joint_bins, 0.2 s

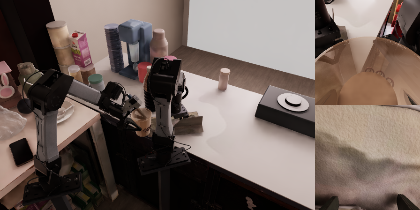R joints -31 86 42 -48 0 -34, 182 -329 21, -3 2 -100, 6 -100 -2, 70. L joints -47 109 60 -10 61 50, 157 -167 98, -47 -78 -42, -87 48 9, 79. Camera -616 -38 837, 75 -20 -63, -28 -96 -2

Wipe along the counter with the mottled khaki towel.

127 130 126 129 127 127 194 133 128 137 111 131 136 217
